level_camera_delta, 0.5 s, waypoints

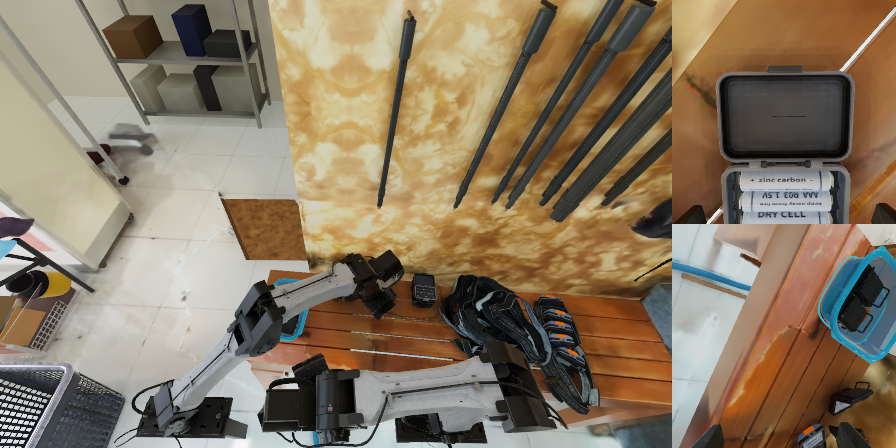R -53 696 140, -21 87 45, -37 -49 79, 63. L 113 813 375, 24 96 17, 58 0 -82, 86. Camera 846, 0 77 64, 100 0 0

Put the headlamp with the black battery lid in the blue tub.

R501500500500500500499 L504493498500503498470
